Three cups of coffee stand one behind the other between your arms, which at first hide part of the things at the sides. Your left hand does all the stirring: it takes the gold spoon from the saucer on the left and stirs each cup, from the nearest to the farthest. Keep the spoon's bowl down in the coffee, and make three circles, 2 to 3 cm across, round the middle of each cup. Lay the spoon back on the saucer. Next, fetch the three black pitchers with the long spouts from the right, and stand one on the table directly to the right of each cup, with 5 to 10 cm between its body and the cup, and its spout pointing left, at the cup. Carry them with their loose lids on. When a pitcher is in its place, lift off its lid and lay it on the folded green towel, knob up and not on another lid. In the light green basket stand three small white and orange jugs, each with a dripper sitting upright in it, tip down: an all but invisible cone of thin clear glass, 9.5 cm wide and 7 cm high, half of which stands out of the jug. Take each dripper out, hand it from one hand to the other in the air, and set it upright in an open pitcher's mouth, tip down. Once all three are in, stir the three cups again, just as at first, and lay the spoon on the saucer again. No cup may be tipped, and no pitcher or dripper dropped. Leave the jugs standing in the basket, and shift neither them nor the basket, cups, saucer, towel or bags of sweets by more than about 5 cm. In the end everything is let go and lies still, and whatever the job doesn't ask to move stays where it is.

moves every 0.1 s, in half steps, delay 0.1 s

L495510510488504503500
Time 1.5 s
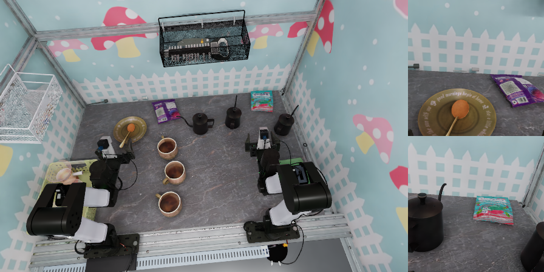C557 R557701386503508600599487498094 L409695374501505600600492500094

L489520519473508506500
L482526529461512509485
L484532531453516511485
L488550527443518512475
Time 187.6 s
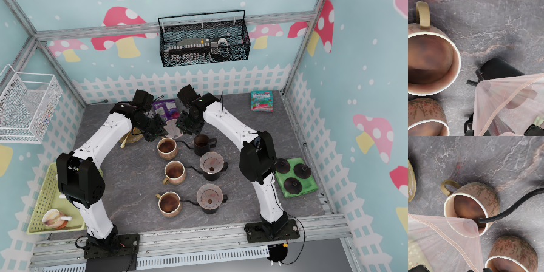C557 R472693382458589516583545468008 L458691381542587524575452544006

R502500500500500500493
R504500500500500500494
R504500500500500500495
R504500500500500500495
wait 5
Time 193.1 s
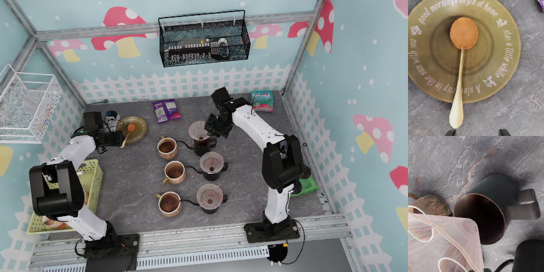C557 R500697382459590518584545469007 L402708387513582556599494486032

L481516509507510509500
L481522507507508509500
L481522507506508506500
L488520505504506504500
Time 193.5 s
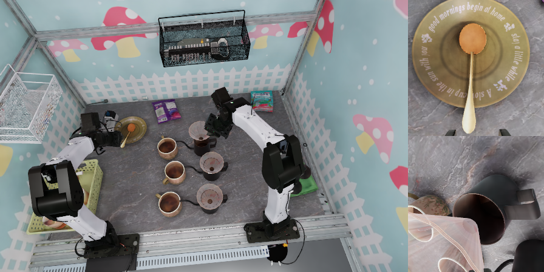C557 R500697382459590518584544469007 L400709388511580558598499483032

L494518504502506502500
L498518502
L500520500
L498520500
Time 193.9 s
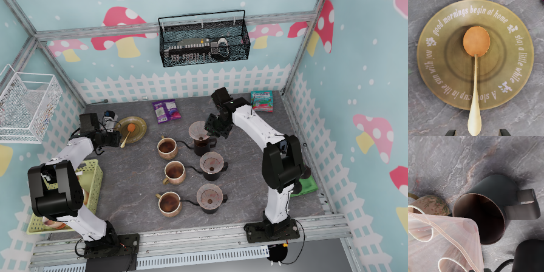C557 R500697382459590518584544469007 L399709388511579560598500481032

L498520500
L498520500
L498512500
L500504500
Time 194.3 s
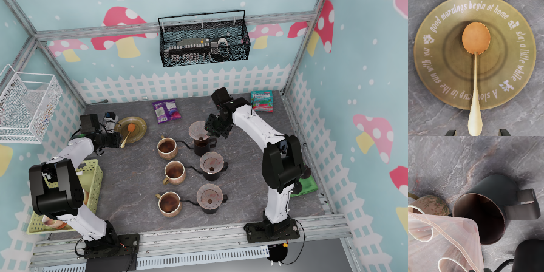C557 R500697382459590518584544469007 L398711388512580559598500480032

hold
hold
hold
hold
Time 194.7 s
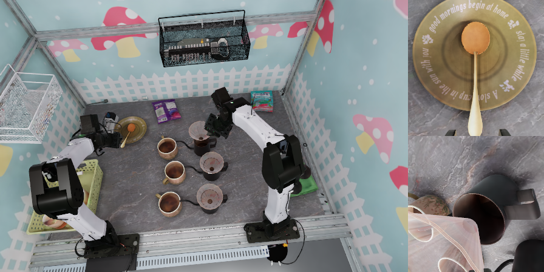C557 R500697382459590518584544469007 L398711388512580559598500480032

L500516498
L498532498
L498556498
L498572502
L498570506
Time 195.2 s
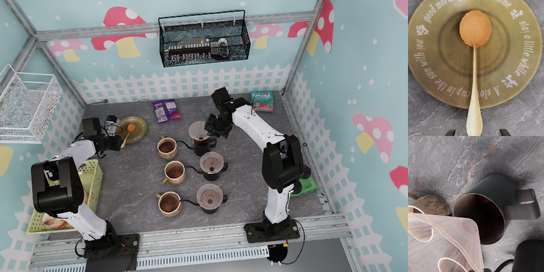C557 R500697382459590518584544469007 L398717387512581558598500480032

L497558512
R502512498 L497536516508498503500
R502524498498500498495 L497522516510498503500
R500540500 L497508514508498503500
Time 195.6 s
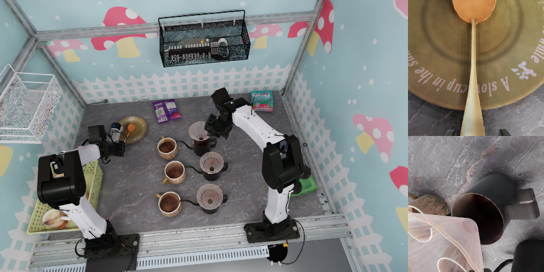C557 R500699381460590516584543468007 L398729386512581557598499480032

R498548506 L497502512
R497552510 L497498510
R495552514 L498500506
R493540517 L500502502500498500494
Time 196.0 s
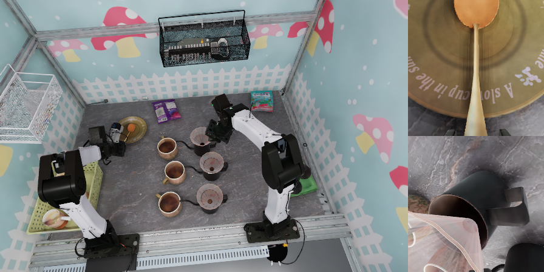C557 R501706379460591515585542467007 L398728388512579560598500480032

R493534517 L500502502500498500494
R495528516 L500502502498498500488
R495522512 L500502500498498500491
R497518512 L500502500500498500495
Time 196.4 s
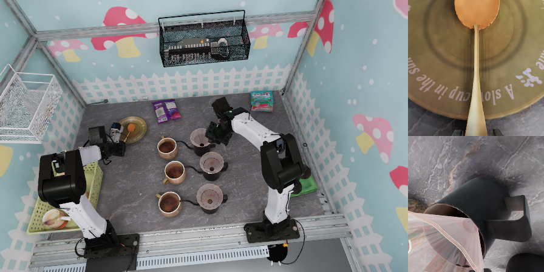C557 R500708380459590517584544468007 L398729388512579560598500480020

R497520510
R499520508
R498520506
R500518506 L498500500500500500482
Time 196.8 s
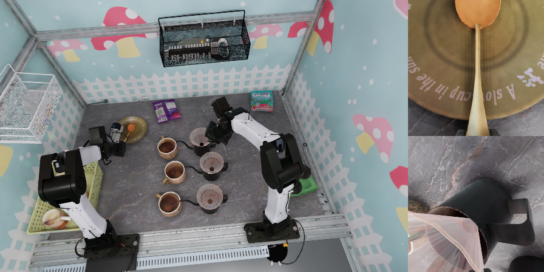C557 R500709381459590518584544469007 L398729388511580560598500481018

R500514504 L498500500500500500482
R502506502 L500500500500500500484
L502500500500500500484
L500500500500500500484
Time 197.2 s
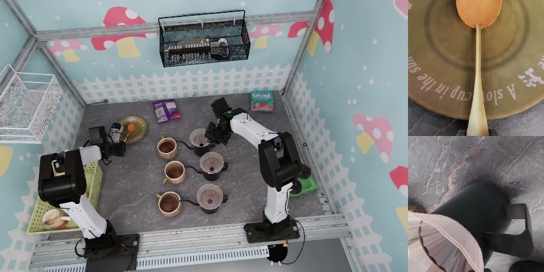C557 R500711381460590517584544468007 L398729388511580560598500481017

R500500500500500500519
R500500500500500500519
R500500500500500500515
hold
hold
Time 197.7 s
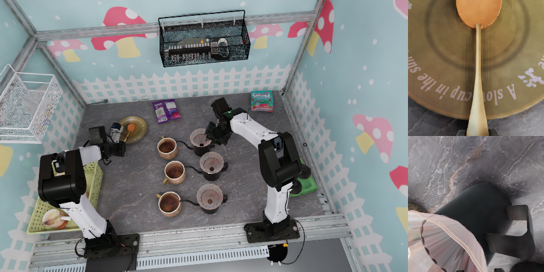C557 R500711382459590517584544469024 L398729388511580560598500481017

hold
R510484495 L500482500
R519466491 L500466500
R531442486 L502452500
R541414485 L502438500
R539400487506498502500 L500432502
R547406488506498504511 L498434506
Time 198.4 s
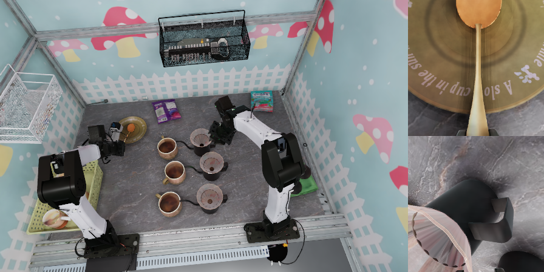C557 R506705381461591516584542467024 L398726387512581558598500481017

R551426484502496502511 L500442506
R554446482500496502506 L500452504
R535458485 L500458504
R527460484502494504500 L500460506
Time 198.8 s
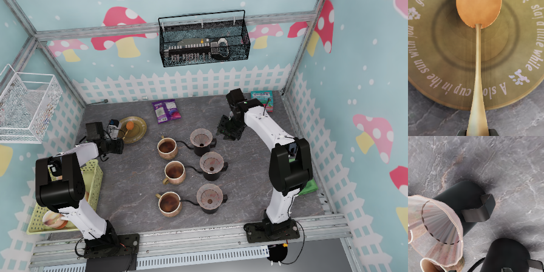C557 R514699380462591517584542466035 L398723387512581557598499481017

R523460488504494504500 L499460508506500502490
R523460492506496504500 L499460510508502503490
R521460494506496504500 L497464510508500503490
R516460495506498504500 L498478506
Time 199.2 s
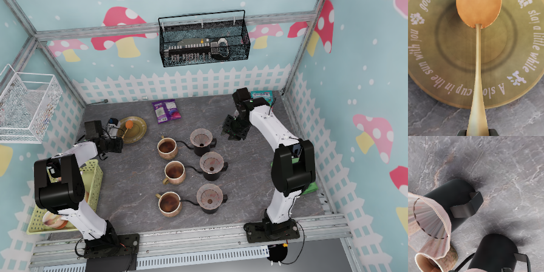C557 R518697379461591515585542467035 L398719387511580558598500481017

R512464495506496504505 L500496500
R510462495506496504505 L500504498
R512462495506496504500 L500506498
R510462497506498504500 L500504500
